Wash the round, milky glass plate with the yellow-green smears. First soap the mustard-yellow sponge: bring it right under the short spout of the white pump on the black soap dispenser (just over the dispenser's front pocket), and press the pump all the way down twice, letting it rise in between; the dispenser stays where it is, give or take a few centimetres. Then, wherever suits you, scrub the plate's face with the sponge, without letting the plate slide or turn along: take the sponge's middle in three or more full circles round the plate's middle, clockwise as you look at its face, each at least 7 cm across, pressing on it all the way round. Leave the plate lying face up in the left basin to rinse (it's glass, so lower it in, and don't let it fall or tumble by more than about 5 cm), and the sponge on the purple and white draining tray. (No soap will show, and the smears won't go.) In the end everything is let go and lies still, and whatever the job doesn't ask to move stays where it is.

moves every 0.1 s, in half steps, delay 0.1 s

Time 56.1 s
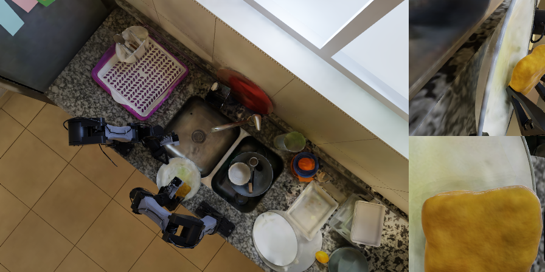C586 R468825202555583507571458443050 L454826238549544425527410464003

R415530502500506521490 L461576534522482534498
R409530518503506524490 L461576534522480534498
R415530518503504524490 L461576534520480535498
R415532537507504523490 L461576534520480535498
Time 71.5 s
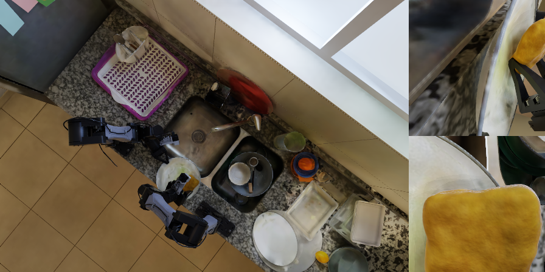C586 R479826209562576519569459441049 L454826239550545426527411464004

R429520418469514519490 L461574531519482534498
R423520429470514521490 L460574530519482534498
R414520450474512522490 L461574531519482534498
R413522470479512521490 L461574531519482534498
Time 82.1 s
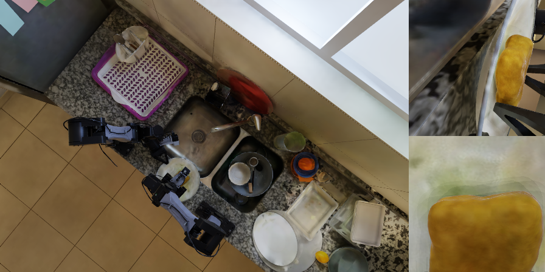C586 R464828216514598513575498434069 L454826238549545425527411464004

R504484505 L462574533519482534498
R503486503 L462574533519482534498
R503486503 L462574533519482534498
R503486503 L462574533519482534498
R503486503 L462574533519482534498
R503486503 L462574533519482534498
R503486503 L462574533519482534498
R501486502 L462574533519482534498
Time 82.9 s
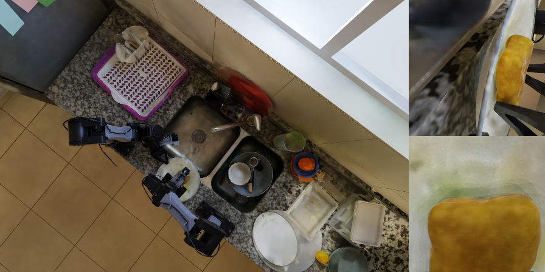C586 R465828216515598514575498434069 L454826238549545425527411464004

R501488502 L462574533519482534498
R500494500 L462574533519482534498
L462574533519482534498
L462574533519482534498
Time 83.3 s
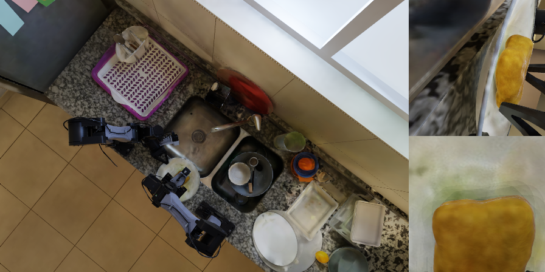C586 R465827217515598515574499433069 L454826238549545425527411464004

L462574533519482534498
R497500497500498500460 L462574533519482534498
R496500495500498500460 L462574533519482534498
R496500495500498500460 L462574533519482534498
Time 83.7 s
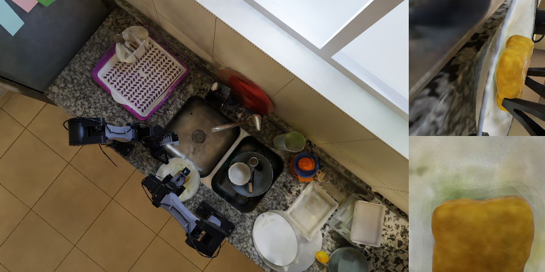C586 R465826216515598515574499433050 L454826238549545425527411464004

R497500497500500500460 L462574533519482534498
R499500498500500500460 L462574533519482534498
R500500500500500500460 L462574533519482534498
R500492500 L462574533519482534498
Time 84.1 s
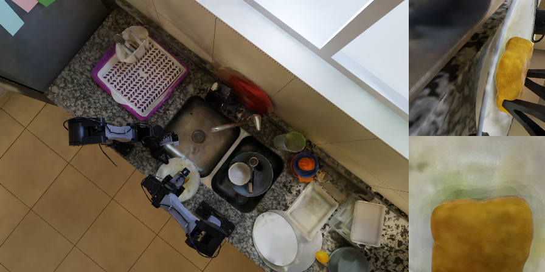C586 R465826216515598516575499433050 L454826238549545425527411464004

R500482500 L462574533519482534498
R503464495499498493490 L462574533519482534498
R508450488497498487490 L462574533519482534498
R516454476495496473490 L462574533519482534498
R529466464490496461490 L462574533519482534498
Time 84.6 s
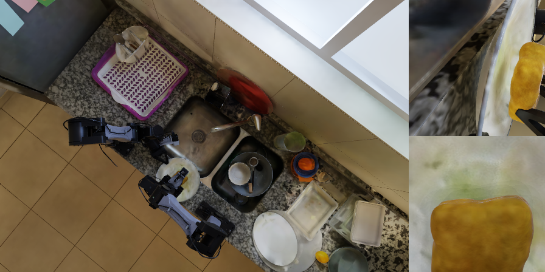C586 R463821216517597516575498434050 L454826238549545425527411464004

R538482462489496457490 L462574533519482534498
R542496463486498454490 L462574533519482534498
R540502470490500461490 L462574533519482534498
R534502478491500468490 L462574533519482534498
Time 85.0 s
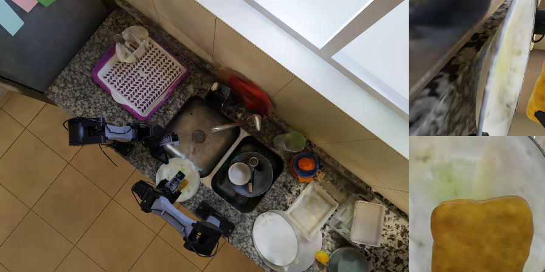C586 R465816212530594514576485437050 L454826238549545425527411464004

R527504485493500477490 L462574533519482534498
R522506492494500481490 L462574533519482534498
R518508493495500485490 L462574533519482534498
R513508494497500487490 L462574533519482534498
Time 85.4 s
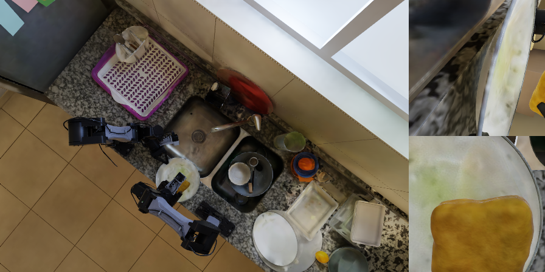C586 R467815210536592513575479437050 L454826238549545425527411464004

R513508494495500488490 L462574533519482534498
R512510495495500488490 L462574533519482534498
R512510495495500488490 L462574533519482534498
R512510495495500488490 L462574533519482534498
R512510495495500488490 L462574533519482534498
R512510495495500488490 L462574533519482534498
R512510495495500488490 L462574533519482534498
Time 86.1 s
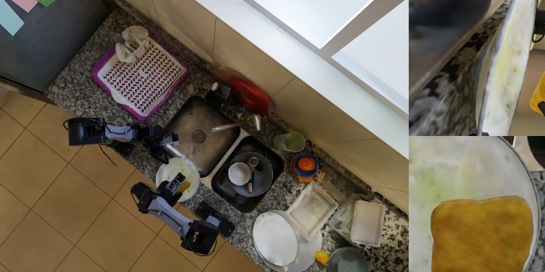C586 R467815210537592513575479437050 L454826238549545425527411464004

R509508495495500491490 L462574533519482534498
R507504496498500494490 L462574533519482534498
R503500497 L462574533519482534498
R503500497 L462574533519482534498
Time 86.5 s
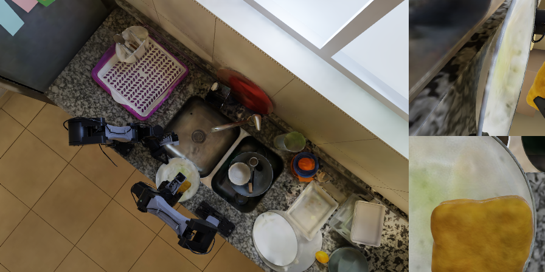C586 R468816210541590512574475437050 L454826238549545425527411464004

L462572533519482534498
L462574533519482534498
L462574533519482534498
R505504496498498494490 L462574533519482534498
R508512493496498490490 L462574533519482534498
R509520489497496484490 L462574533519482534498
R512526487496496480490 L462574533519482534498
R515530484496498477490 L462574533519482534498
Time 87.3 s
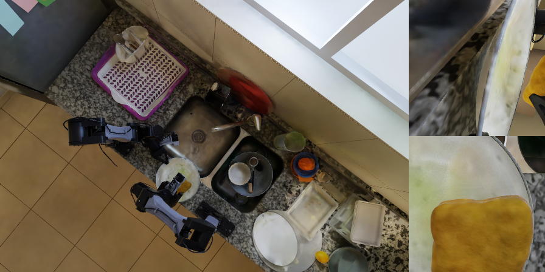C586 R469818209545588511573470439050 L454826238549545425527411464004

R520530483495498476490 L462574533519482534498
R524530482495498473490 L462574533519482534498
R525528481495498473490 L462574533519482534498
R501530467492500488490 L462574533519482534498
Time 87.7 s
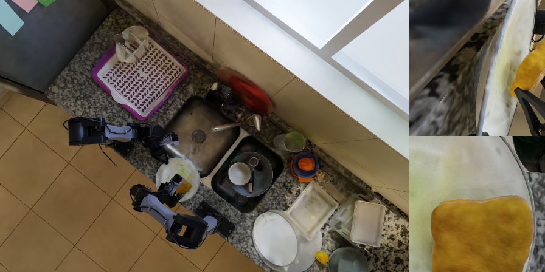C586 R470823206556582511570460441050 L454826238549545425527411464004

R476532454491502502490 L462574533519482534498
R445526458492504515490 L462574533519482534498
R419526464490506525490 L462574533519482534498
R426528469488510526490 L462574533519482534498
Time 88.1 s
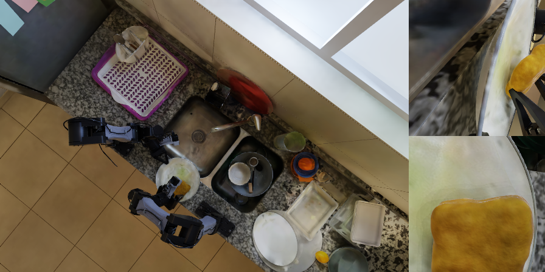C586 R467824205558580516571460443050 L454826238549545425526411464004

R414528487491510532490 L462574533520480535498
R403528504495512536490 L462574533520480535498
R409530505496510535490 L462574533520480535498
R415532524500510534490 L464574534519480534498
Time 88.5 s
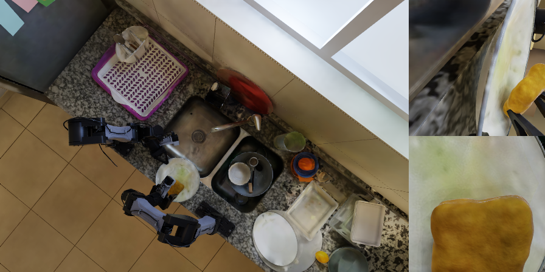C586 R460823206554582517573464442050 L454826238549545425526411464004

R416534544506510534490 L462574533520480535498
R419534547506510534490 L462574533520480535498
R427538566513508534490 L464574534520480535498
R439542585521506530490 L464574534520480535498
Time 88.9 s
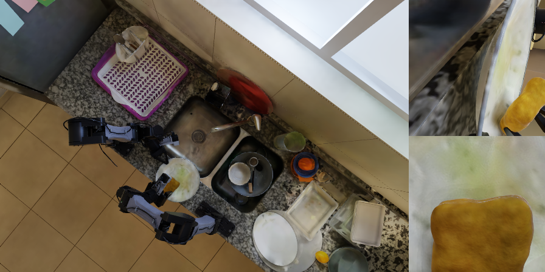C586 R455823210552584517573467440050 L454826238549545425526411464004

R443542584522504528490 L464574534520480535498
R462542591525502523490 L462574533520480535498
R483542594527500519490 L462574533520480535498
R485540587526500517490 L464574534520480535498
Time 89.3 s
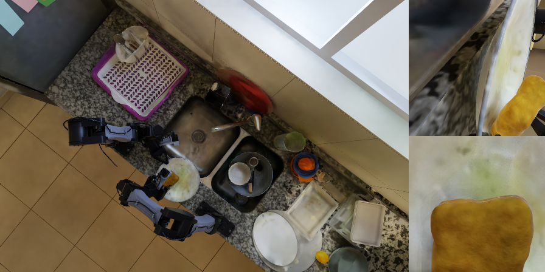C586 R455824218551583521572472436050 L454826238549545425526411464004

R510542582523500509490 L462574533520480535498
R530540580525498502490 L462574533520480535498
R523538570522500504490 L464574534520480535498
R539532551518500500490 L464574534520480535498
